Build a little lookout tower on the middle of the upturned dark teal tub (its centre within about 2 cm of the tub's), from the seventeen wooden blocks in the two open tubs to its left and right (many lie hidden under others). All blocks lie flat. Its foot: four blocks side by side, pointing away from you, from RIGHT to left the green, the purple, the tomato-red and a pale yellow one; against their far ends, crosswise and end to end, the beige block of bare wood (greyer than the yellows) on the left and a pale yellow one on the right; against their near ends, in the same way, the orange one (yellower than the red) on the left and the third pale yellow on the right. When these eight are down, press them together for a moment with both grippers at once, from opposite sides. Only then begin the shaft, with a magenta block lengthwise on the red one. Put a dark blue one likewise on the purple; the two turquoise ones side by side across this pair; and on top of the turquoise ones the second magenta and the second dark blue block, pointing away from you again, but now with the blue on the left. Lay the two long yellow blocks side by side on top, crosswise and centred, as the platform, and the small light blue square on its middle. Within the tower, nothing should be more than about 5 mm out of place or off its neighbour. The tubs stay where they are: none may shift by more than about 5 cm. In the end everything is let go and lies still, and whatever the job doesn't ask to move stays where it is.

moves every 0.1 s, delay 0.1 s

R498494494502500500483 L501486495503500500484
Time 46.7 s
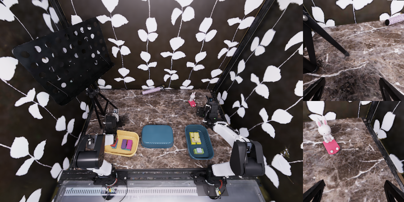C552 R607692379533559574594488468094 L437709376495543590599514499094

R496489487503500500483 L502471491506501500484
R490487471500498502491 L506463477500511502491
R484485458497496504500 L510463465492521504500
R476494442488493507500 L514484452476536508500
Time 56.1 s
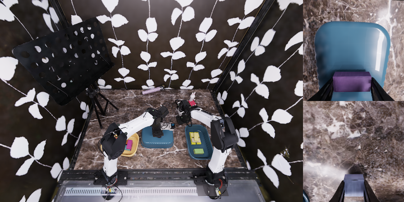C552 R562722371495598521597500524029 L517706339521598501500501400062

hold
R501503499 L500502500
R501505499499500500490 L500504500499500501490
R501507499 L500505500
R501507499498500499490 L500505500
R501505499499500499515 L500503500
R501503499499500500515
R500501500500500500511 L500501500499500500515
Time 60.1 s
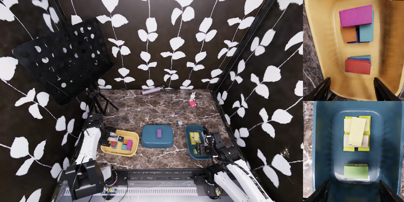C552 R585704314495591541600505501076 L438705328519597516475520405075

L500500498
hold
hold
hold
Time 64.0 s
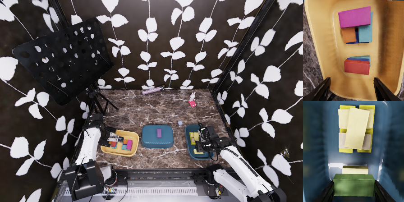C552 R584707317499597526600501502059 L438705328519597515475520405075

R470477500495462496490
R455495507495451496490
R443506516497440496490
R436505526501433498490
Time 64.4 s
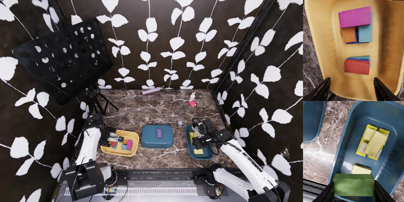C552 R574699320492597522593499538059 L438705328519597515475520405075

R429500534505428501490
R424497538507425503490
R422500537507430503490
R421504534505436503490
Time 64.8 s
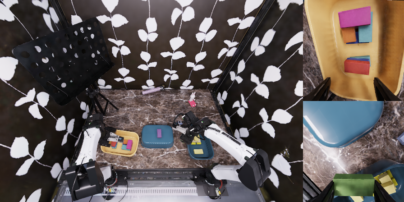C552 R551701331482598512548498588059 L438705328519597515475520405075

R432508526502456502490
R443511519499474501490
R463510508498488500490
R476508503497494499490
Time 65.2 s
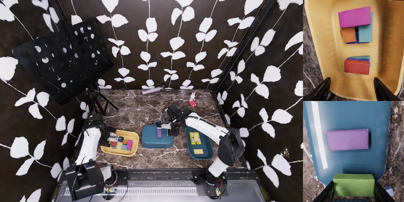C552 R529704341478597505507496600059 L438705328519597515475520405075

R489505498497497499490
R494503496497498499490
R498503493497498499490
R499504492497498499490
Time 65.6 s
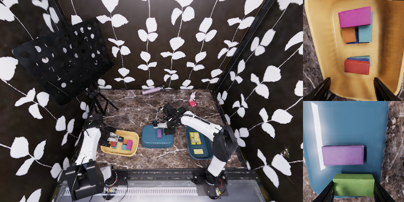C552 R525704343477597505504496600059 L438705328519597515475520405075

R499504492497498499490
R499504492497499499490
R500504493497499499490
R501503494497499499490
R501503496
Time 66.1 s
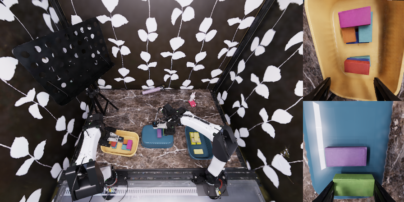C552 R525705342478597504503497600059 L438705328519597515475520405075

R501502498
hold
hold
hold
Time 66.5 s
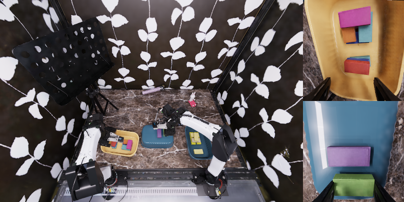C552 R525705341478598502502499600059 L438705328519597515475520405075

hold
R498501499499500501490 L500505500497499500500
R496502498498500502490 L500511500495499500500
R494503497 L500520500490500500500
R493503497 L500527499487500500500
R492503497 L500527500487499500500
R491503498 L501523500489499500500
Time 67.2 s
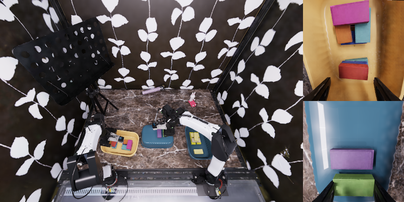C552 R524706340477597500501501600059 L437712328520598504476509403075

R492503499 L501515501493499500500
R492502500 L501509501495500500500
R494502501 L502504501
R495501502 L502502500
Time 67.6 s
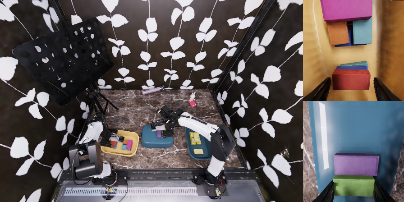C552 R522707339478597499500501600059 L437717327520598496476501403075

R497501502 L502500501
R497501502 L503499501
R497501502 L503499501
R498501502 L503499500
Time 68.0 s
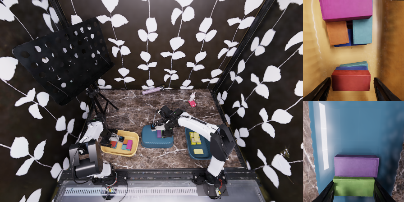C552 R522707339477597499500501600059 L437717327520598496476501403075

R498501502
hold
hold
hold
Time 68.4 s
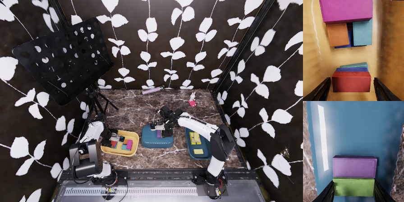C552 R521707340476597500502500600059 L437717327520598495476500403075

hold
R501502499 L500499501500500500478
R501502499 L500499501500500500478
R501502499500500499515 L500499500500500500488
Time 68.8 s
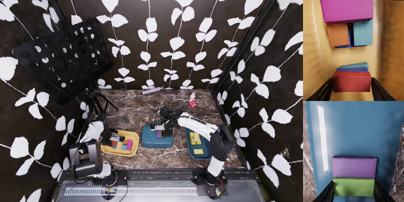C552 R521707340476597500502500600059 L437717328520598495476500403065

R501501500500500499515 L500500500500500500493
R501500500500500499511 L500491500501500500493
L500483500501500501493
R501492501 L500465500
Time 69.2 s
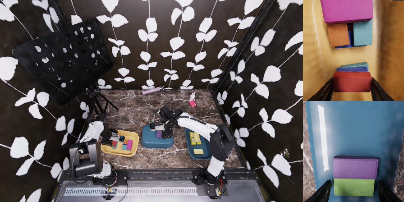C552 R521707339476597500502500600073 L437716328520598495476500403062

R501483501 L500450499502499500490
R505467501502500501500 L513449499502497500490
R509453501504501502500 L526457497500496499490
R529458498505502502500 L549478498498493497490
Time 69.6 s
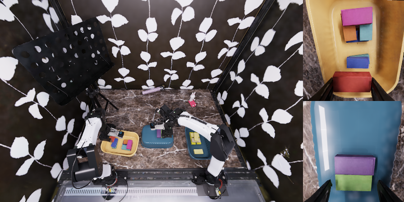C552 R521704340477597500502501600073 L439703331518598500476504403062

R546462497508503503500 L563492503498490496490
R569475497510504502500 L575499510500486495490
R582489497510504500500 L581501518503482494490
R587501498510503498500 L585501525504479493490
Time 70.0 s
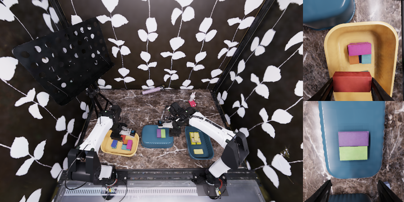C552 R535695338474596507508495600073 L459699330519598496477501403062

R585506501511502498500 L588501531504478493490
R581508502511501498500 L585503532504479493490
R577509503511499499500 L581506531504481494490
R562511503509497499500 L567510527503484497490
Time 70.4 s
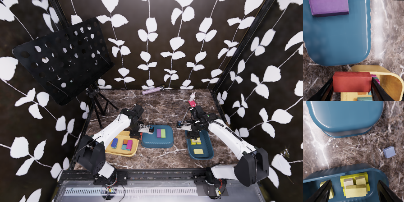C552 R565699337478597514519490598073 L486701334521598498488500401062

R548513502507495500500 L557511524502488499490
R528510501506493501500 L539509520502491499490
R517506501505492501500 L527506517502493499490
R507500502505493502500 L514501512503495498490
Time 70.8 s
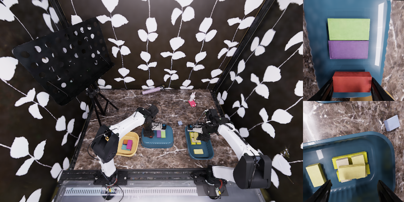C552 R581705336480596517521487597073 L503706338520598498497498400062

R502497503505495502500 L509498511503497498490
R499496502504496502500 L506498508503498498490
R499496500503497501500 L506498508503499498490
R499496500502498501500 L505499507503499498490
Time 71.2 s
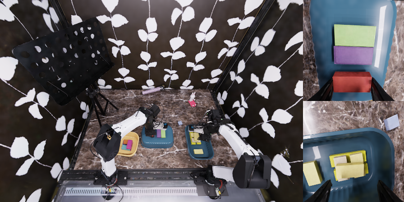C552 R582705337479596519517485597073 L505706340520598498500498400062

R499496500502498501500 L505500507503500498490
R500496500 L505500506503500498490
R500497500 L504500505503500498490
R500498499 L503500504
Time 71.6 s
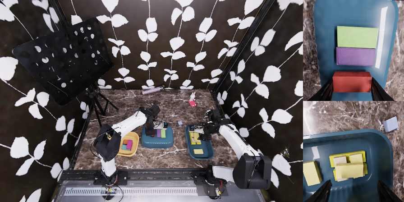C552 R582705337478596520516484597073 L506706341521598500500500400062

L501500502
hold
hold
L499501499
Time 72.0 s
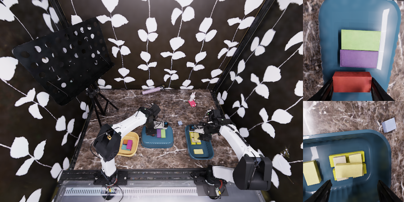C552 R582704337477595520515483597073 L506706342522597502500502400062

L498501498
L498501498
L498501498
L498501498
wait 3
